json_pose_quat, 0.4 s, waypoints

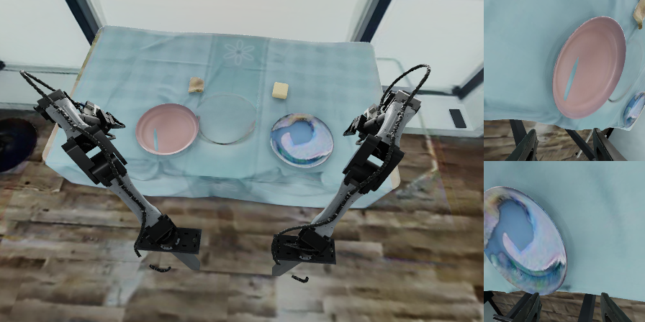R 381 -389 124, 17 34 -93, -34 -86 -38, 56. L 335 452 133, 35 -44 -83, 49 -66 56, 55. Camera -187 -8 986, 46 1 -89, 7 -100 2
{"right": {"position": [0.381, -0.389, 0.124], "rotation": [0.185, -0.964, 0.184, -0.051], "gripper": 0.056}, "left": {"position": [0.335, 0.452, 0.133], "rotation": [0.277, 0.907, 0.303, 0.100], "gripper": 0.055}}

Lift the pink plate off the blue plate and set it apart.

{"left": {"position": [0.333, 0.458, 0.131], "rotation": [0.252, 0.915, 0.300, 0.092], "gripper": 0.056}}
